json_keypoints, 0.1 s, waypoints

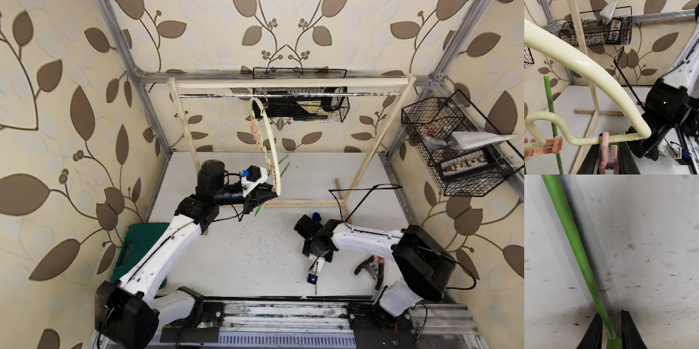R 205 -120 14, 17 -4 -99, 30 95 1, 17. L 261 47 341, 20 -97 -17, -98 -18 -10, 17. Camera -131 76 900, 63 1 -77, 1 -100 0
{"right": {"points": [184.8, -115.6, 132.1, 199.3, -137.6, 13.7, 210.2, -102.7, 14.2]}, "left": {"points": [237.3, 163.3, 360.7, 242.9, 44.0, 338.8, 279.2, 50.8, 342.5]}}

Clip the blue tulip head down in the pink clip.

{"right": {"points": [185.3, -114.2, 130.4, 202.5, -125.9, 11.8, 208.5, -106.8, 12.4]}, "left": {"points": [237.3, 163.3, 360.7, 245.8, 44.5, 339.1, 276.4, 50.3, 342.2]}}
